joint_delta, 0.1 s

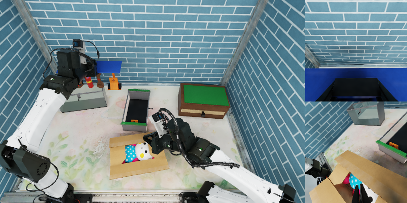R joints 47 55 48 -23 -14 22, 194 -38 245, 39 78 -48, 67 -60 -44, 0. L joints -14 94 105 -32 -14 -6, 486 224 400, 94 0 -34, 0 -100 2, 56. Camera -132 -48 875, 64 -2 -77, -1 -100 2

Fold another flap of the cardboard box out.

R575495534399593618500 L535528494534512516458
